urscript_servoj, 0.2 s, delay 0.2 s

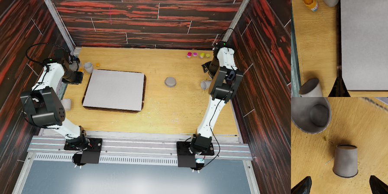R joints -15 128 115 -72 4 51, 437 -434 99, 6 -10 -99, -91 -41 -1, 91. L joints 14 88 70 -53 6 16, 333 371 140, 32 -1 -95, -5 -100 0, 0. Camera -190 -31 886, 50 1 -86, 3 -100 1
servoj([-0.2697, 2.2340, 2.0120, -1.2635, 0.0727, 0.8913]) # right
rq_move(0) # right
servoj([0.2391, 1.5356, 1.2148, -0.9260, 0.0966, 0.2727]) # left
rq_move(255) # left

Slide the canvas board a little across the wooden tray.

servoj([-0.2742, 2.2199, 2.0078, -1.2782, 0.0930, 0.9031]) # right
servoj([0.2391, 1.5364, 1.2160, -0.9291, 0.0985, 0.2739]) # left
